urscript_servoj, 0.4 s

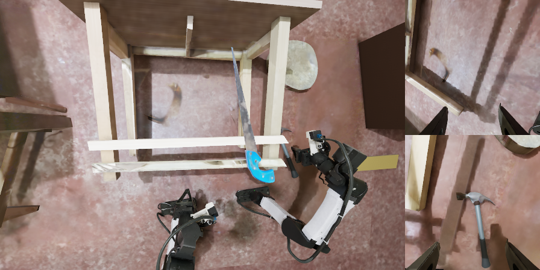R joints -28 90 102 -81 -6 -36, 306 -363 267, 37 -7 -93, 14 -98 13, 76. L joints -22 49 74 -81 0 59, 169 153 282, 53 -22 -82, -84 -21 -49, 57. Camera 463 147 944, -8 -11 -99, -11 -99 12
servoj([-0.4874, 1.5779, 1.7741, -1.4051, -0.1021, -0.6363]) # right
rq_move(45) # right
servoj([-0.3889, 0.8606, 1.2971, -1.4054, -0.0011, 1.0347]) # left
rq_move(97) # left

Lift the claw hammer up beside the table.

servoj([-0.5510, 1.8054, 1.5566, -1.2432, -0.0338, -0.8309]) # right
rq_move(43) # right
rq_move(95) # left
